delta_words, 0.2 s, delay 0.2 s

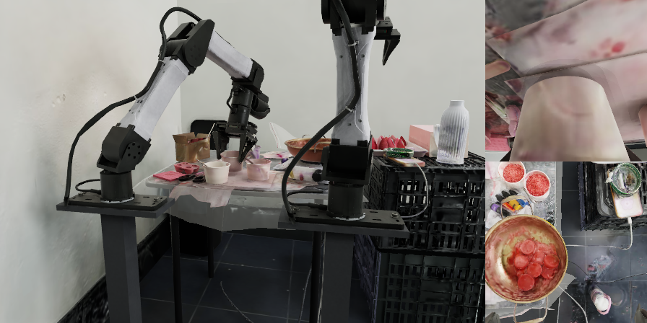R 286 -57 883, 10 89 45, 98 -2 -19, 92. L -35 197 977, -19 92 -34, 87 0 -49, 64. Camera 248, 0 21 98, 100 0 0

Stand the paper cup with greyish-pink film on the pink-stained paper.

R right 0 L left 3 down 5 near 9 tipnear 2 tipleft 2 close 4
